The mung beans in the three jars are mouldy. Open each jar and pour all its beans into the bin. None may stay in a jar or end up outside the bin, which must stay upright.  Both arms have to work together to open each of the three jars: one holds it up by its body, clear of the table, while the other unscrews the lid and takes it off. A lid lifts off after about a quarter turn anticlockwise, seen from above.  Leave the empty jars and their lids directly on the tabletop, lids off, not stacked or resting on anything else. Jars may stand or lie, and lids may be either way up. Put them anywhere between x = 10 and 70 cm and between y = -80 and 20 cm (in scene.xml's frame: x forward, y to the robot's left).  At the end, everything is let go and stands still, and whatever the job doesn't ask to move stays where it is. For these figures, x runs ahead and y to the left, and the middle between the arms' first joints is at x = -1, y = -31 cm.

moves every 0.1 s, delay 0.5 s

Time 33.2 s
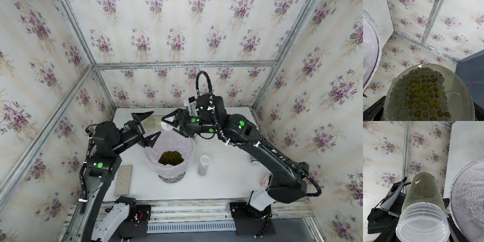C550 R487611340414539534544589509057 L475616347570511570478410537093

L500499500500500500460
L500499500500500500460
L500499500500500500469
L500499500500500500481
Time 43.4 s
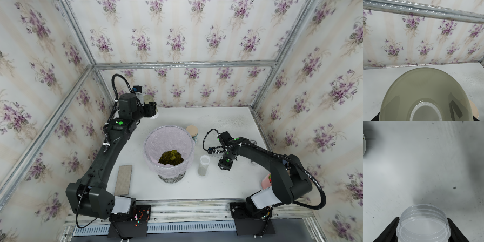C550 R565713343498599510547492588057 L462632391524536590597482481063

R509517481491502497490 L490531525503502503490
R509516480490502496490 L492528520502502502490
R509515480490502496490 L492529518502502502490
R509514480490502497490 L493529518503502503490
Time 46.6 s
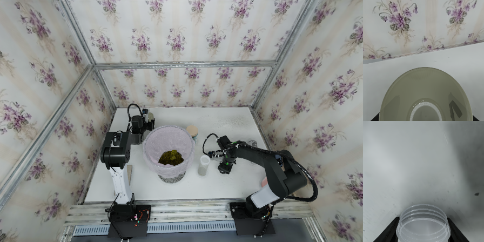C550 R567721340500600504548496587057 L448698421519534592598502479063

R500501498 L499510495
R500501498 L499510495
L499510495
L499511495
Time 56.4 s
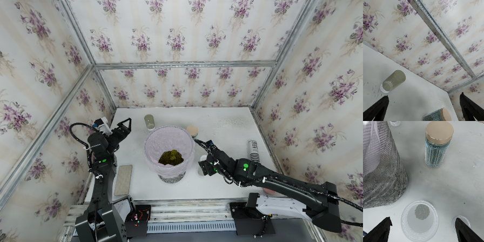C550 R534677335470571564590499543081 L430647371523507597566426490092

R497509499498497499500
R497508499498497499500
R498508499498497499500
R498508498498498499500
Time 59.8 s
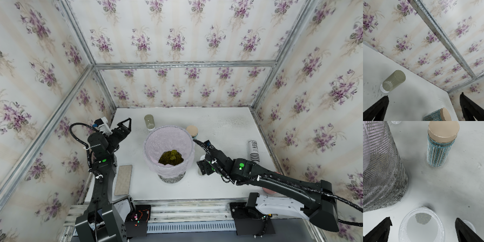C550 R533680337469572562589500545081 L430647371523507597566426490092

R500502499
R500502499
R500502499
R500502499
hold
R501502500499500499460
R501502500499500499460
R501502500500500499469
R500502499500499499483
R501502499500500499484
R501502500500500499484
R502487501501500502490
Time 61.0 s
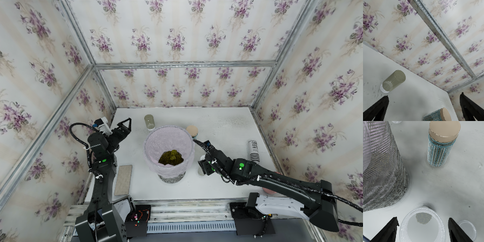C550 R532680336469572562589500545050 L430647371523507597566426490092

R502473503503501504490
R505460507506502507490
R506447514509504510490
R508443518510504512490
R507443520510504512490
R506445520510504511490
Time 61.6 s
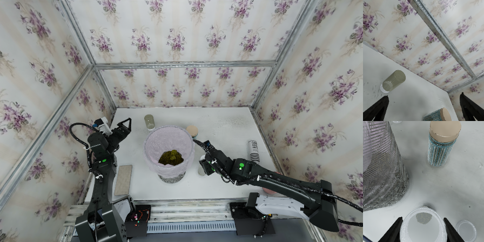C550 R533680336469573561589499546050 L430647371523507597566426490092

R504445520510504511490
R502457514508502509490
R502456514508502510490
R501453516509502511490
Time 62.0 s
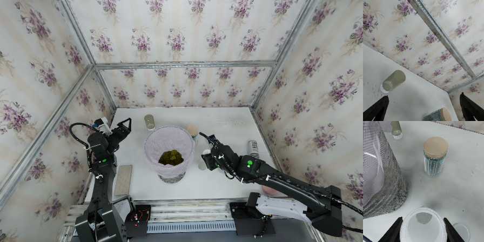C550 R536665342466564569591505541050 L430647371523507597566426490092

R501443520511503514490
R499451516510502512490
R496451516510502513490
R494450518510502513490
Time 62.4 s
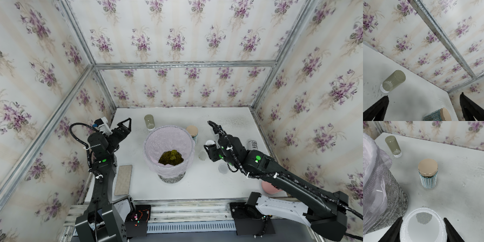C550 R537657346465559573592508538050 L430647371523507597566426490092

R494442522512503516490
R495448517511502514490
R493447517511501516490
R491445518511501517490
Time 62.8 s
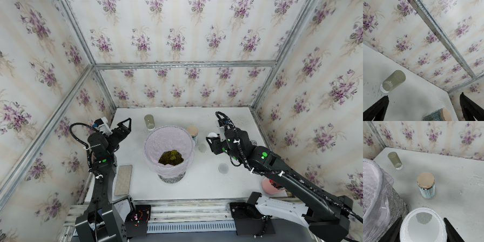C550 R538647350463551577593513536050 L430647371523507597566426490092

R489439522512502520490
R491448516511501517490
R488446516511501519490
R486443517511500521490
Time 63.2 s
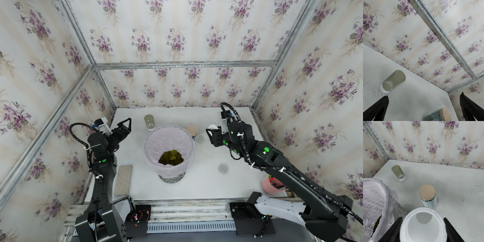C550 R537636356461543582592519534050 L430647371523507597566426490092

R483439519511500523490
R480437518511500525490
R477435516511499527490
R480440512510498525490
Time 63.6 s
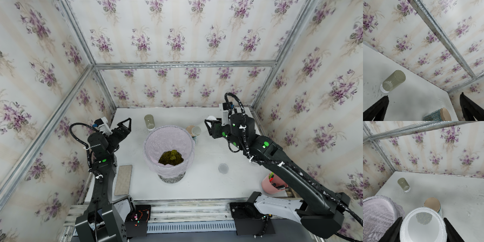C550 R534627362458534584590527534050 L430647371523507597566426490092

R475441506509496527490 L501496495499500496500
R471442500508495528490 L501491491498501493500
R475447496508495525490 L502491491498501493500
R472453488506493525490 L503487486496502488500
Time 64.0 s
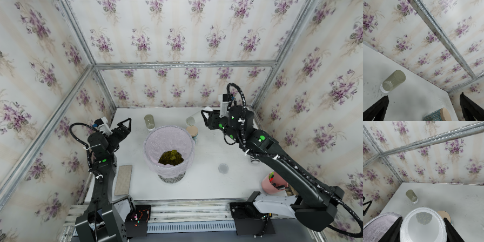C550 R529618368455524586586538535050 L430647371523507597566426490092

R470457481504491525490 L505486481495503484500
R472460481503491524490 L505487481494503484500
R471465478502491523490 L508486479494504483500
R471468475500491522490 L509487479493504481500
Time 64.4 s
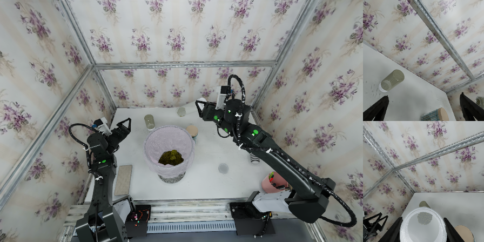C550 R520609370449512585577551539050 L430644369523506597564424490092

R470471472500490522490 L509489479492504480500
R471476471498490521490 L510487476492504479500
R472481472497491520490 L511486475491504478500
R474485475496492518490 L510489477491504480500
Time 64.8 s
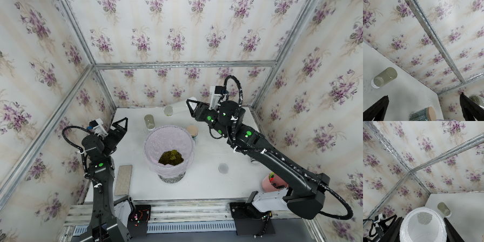C550 R510605365440505580564562544050 L431638364524505597554416491092

R475487475496492517490 L513487474491505478500
R476488476495492517490 L514486470490505475500
R484486482497494514490 L512491477491505479500
R487485485498495514490 L515490476490505478500
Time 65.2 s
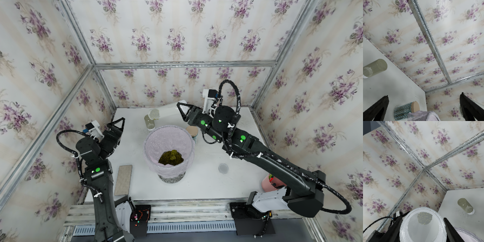C550 R498602354429498571547573549050 L433631355526504596537407493092

R490485487498496513490 L517490474489505476500
R493485490499497512490 L514493478491504480500
R496485493499498510490 L518491475492504479500
R499485498500500508490 L520493474490504477500
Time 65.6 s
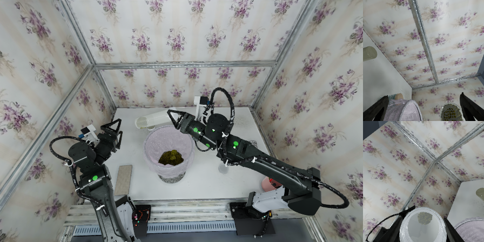C550 R490604346424497564538579549050 L435624347528502596522403496092

R501485499501501507490 L522491472490504477500
R501485499501501507490 L522490473491504479500
R501484499501500507490 L517498482492504482500
R501484499501500507490 L514502486492504483500
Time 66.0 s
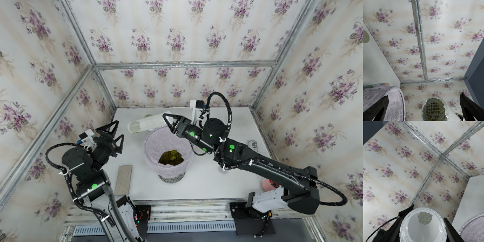C550 R487604343422494562532582548050 L439620340531502595505400500092

R501484499501500507490 L513502489493504485500
R501484499501500507490 L512500489494503487500
R501484499501500507490 L510499491495503491500
R500487499501500506490 L508500493496502492500
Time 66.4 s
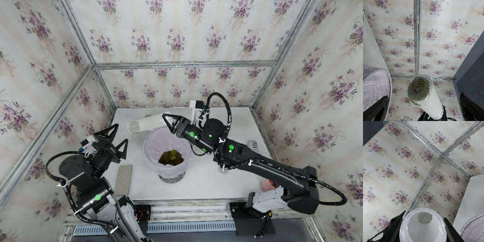C550 R487604343422494562532582547050 L444615331532501595488401505092

R500490500501500505490 L507501494496502493500
R499493500500500503490 L508502493496502492500
R499496500 L508501493496502493500
R499498500500500501490 L508500493497502493500
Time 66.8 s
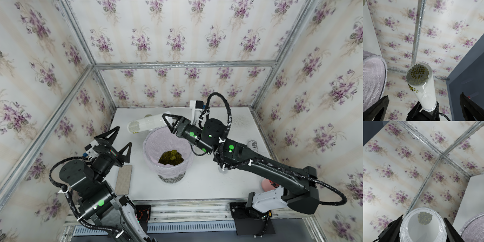C550 R487604343422494562532582547050 L447614328534501594478403509092

R499500500 L508500494497502494500
L506501496497502495500
L505502497497502496500
R499497500 L503503499498502497500
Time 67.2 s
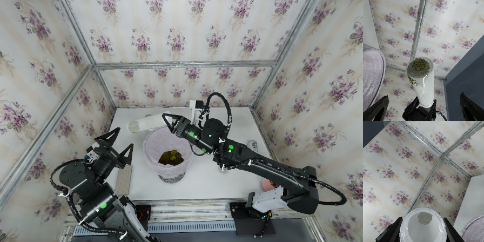C550 R487604343422494562531582547050 L449614326534502594473404511092

R499496500 L502504499498502497500
R500496500 L501504500498501497500
R500495499 L501504500498501497500
R500495499 L501504500498501498500
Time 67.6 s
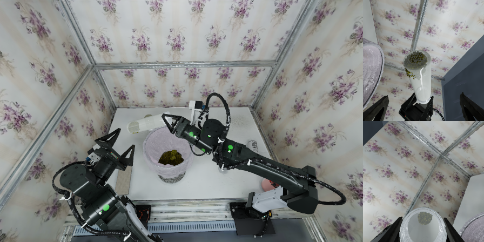C550 R487605344422495562532582547050 L450613325534501594471405512092

R500495499 L500504500
R500495499 L500504500
R500495499 L500503500
R500495499 L500503500
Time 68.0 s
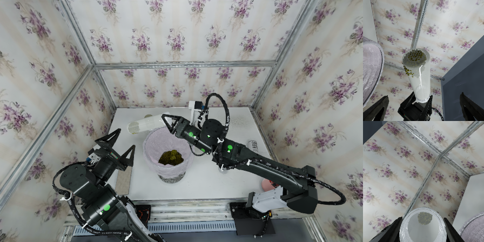C550 R486605344422495562532582547050 L451613325535502594470405513092

R500495499 L500503500
R501496500 L501503500
R501497500 L501503500
R501498500 L501503500
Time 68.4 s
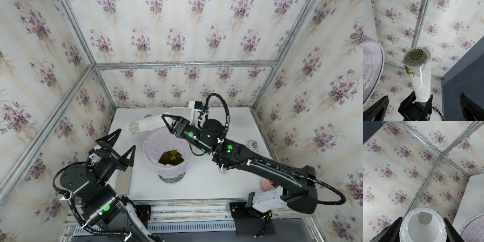C550 R486605344422495562532582547050 L451613325535502594469406513092

R501498500 L500502500
R501498500 L500502500
L501503500
L501503500
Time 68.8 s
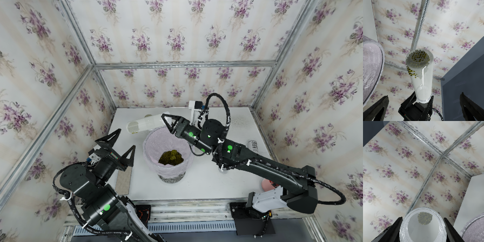C550 R486604343422494562531582547050 L451613325535502594469406513092

L501503500
L500503500
L500503500
L500503500
L501503500
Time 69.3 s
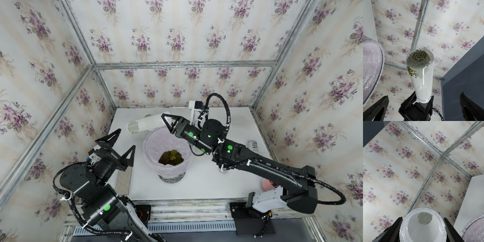C550 R486604343422494562531583547050 L451613325535502594469406513092

L501503500
L501503500
R500500500 L503503507
L506503513499500498500
L504504524498495497500
L484505542497480498500
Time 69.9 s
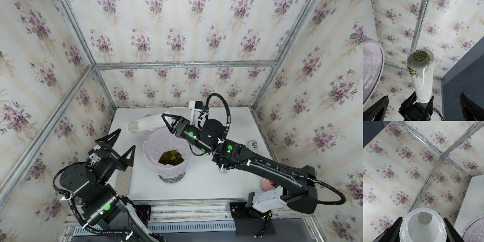C550 R486604343422493562531583547050 L451613325536502593470406514092

L474507555496473498500
L476508554496475498500
L479507543498479499500
L488504531499486499500
L495502523500491499500
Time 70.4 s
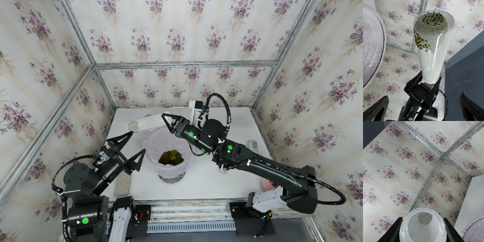C550 R486604343422493562530583547050 L462612323553501585471406519092

L499504521499494499500
L499506519499495499500
L500507518498496499500
L501507517498497499500
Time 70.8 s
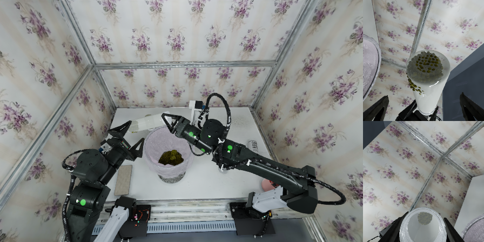C550 R486604343422493562530583548050 L457613335536503593467407516092

L502508516
L503508515
L503508513
L503508511
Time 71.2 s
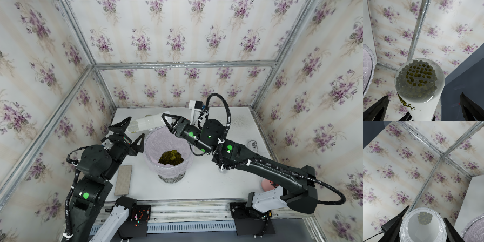C550 R486604343422493562530583547050 L457612339532502595466407514092

L502509510
L502509509
L502509509
L502510509
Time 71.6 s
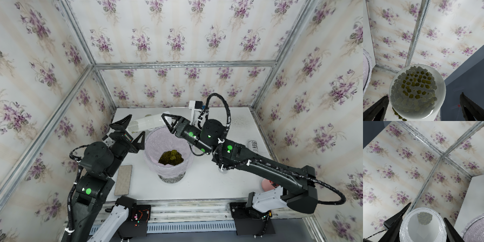C550 R486604343422493562530583547050 L457612341531502595465407513092

L502510509
L502510508
L502510508
L502510508
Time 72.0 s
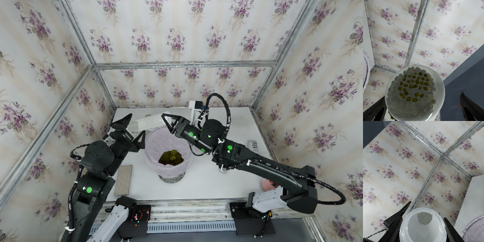C550 R486604343422493562530583547050 L457612342531502595465407513092

L502510508
L502510508
L501509507
L501506505
L500501502
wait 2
L500500500500500500460
L500500500500500500460
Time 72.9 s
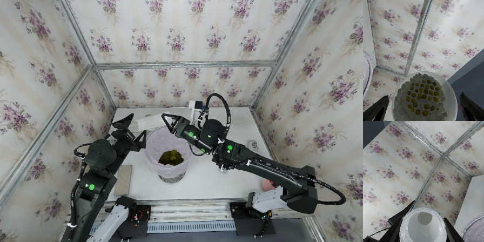C550 R486604343422493562530583547050 L458615344531504595465407515092

L500500500500500500460
L500500500500500500477
L500500500500500500482
L500500500500499500482
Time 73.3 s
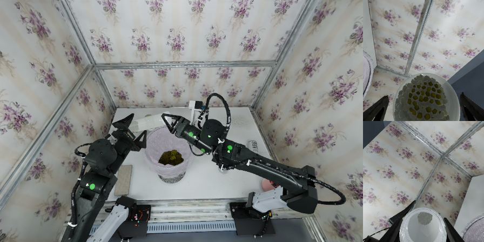C550 R486604343422493562530583547050 L458614344531504595465407515063

L500500500500500500482
R500500500508497500490 L500501500496501499490
R500500499516494500490 L500501500492503499490
R499499498523491500490 L501501499488505499490
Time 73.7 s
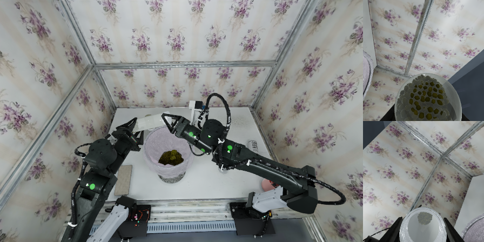C550 R486604343422493562530583547050 L458614344531504595465407515049

R498494495528488500490 L502498497486506498490
R497491492530487500490 L502497494486507497490
R497491490531487500490 L503497492486507496490
R497492490531487501490 L502497492486507496490
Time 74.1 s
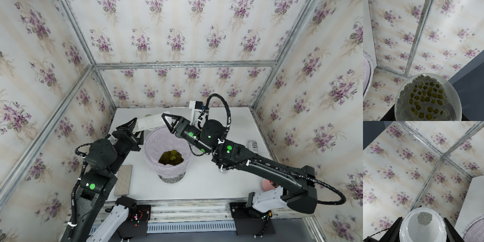C550 R487605344421489561529580552050 L458616345531509595467408520049

R497494491531487501490 L502499492485506496490
R497495491531487501490 L502499492485506496490
R497495490532487501490 L502499491485506496490
R498495489532486501490 L503499490485507497490
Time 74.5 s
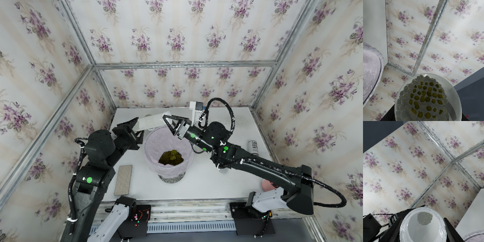C550 R487604344416474548522565573050 L458616345537522590468412535049

R498496489532486501490 L503499490485507497490
R499497488531486501490 L503500490485507497490
R499497487531486501490 L504499489486507496490
R498497487531486500490 L505498489486508497490
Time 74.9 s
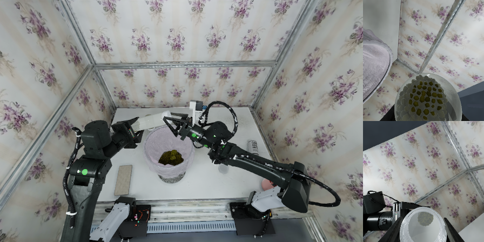C550 R486603345413464533514546588050 L458616345541534585469418548049

R499498488531486500490 L504498488486508497490
R500499488531486499490 L504499489486508497490
R501500488531486499490 L504501488485508497490
R508499488522489498490 L505501488490506498490
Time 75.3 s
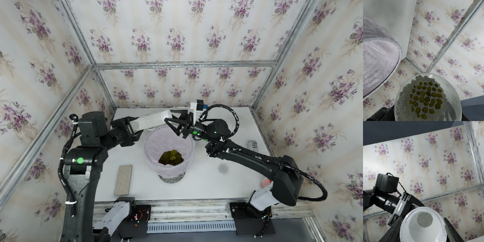C550 R487602344412455513504520598050 L458617346545546576470427562049

R514497491514493498490 L504501488494504498490
R524494492507495497490 L502502490496502499490
R531489494503496498490 L500500491
R535486496501498498490 L496500494501502506490
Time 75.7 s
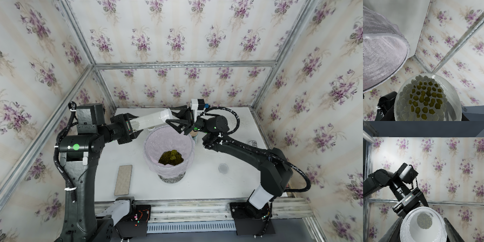C550 R487601344412453489493491599050 L458616345550555567473437573049

R537485501 L492500497505503512490
R533501511494504494490 L487499499507504518490
R529517520488508490490 L484499498508505521490
R521524523486509489490 L485498497507504519490
